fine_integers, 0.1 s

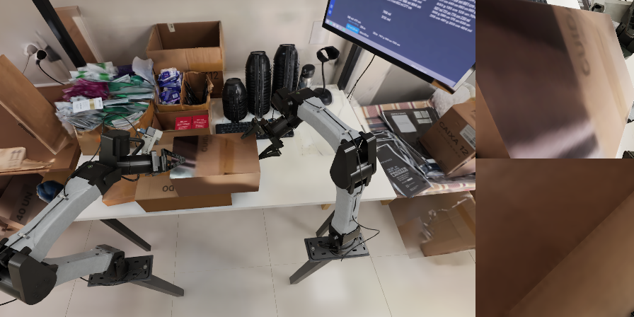R 293 -110 252, -30 84 -45, -42 -54 -73, 92. L 258 141 257, 27 -84 -47, -37 -54 76, 92. Camera -179 -32 907, 55 -3 -83, -10 -99 -3
29347,-11042,25237,-20657,2839,5914,9220,25844,14097,25743,20863,-2406,5244,9220

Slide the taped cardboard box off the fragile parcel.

28747,-12112,25152,-20737,2751,5535,9220,25094,13746,26934,20462,-2616,4810,9220
